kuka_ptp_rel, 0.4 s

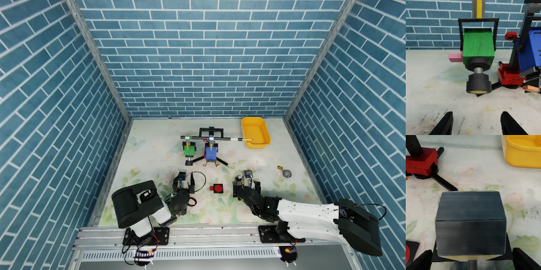R joints 60 61 14 2 43 34, 222 -154 65, 84 10 -53, 12 -99 0, 88. L joints -60 94 7 75 -54 -12, 257 132 98, 99 -9 -12, -9 -100 4, 54. Camera -127 61 877, 64 -2 -77, -2 -100 1

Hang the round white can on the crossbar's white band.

R: PTP_REL {A1 -2.35, A2 3.43, A3 -0.36, A4 5.16, A5 -1.68, A6 -2.13}
R: GRIP(87.9)
L: PTP_REL {A1 0.00, A2 0.14, A3 0.00, A4 0.00, A5 0.00, A6 0.00}
L: GRIP(54.6)
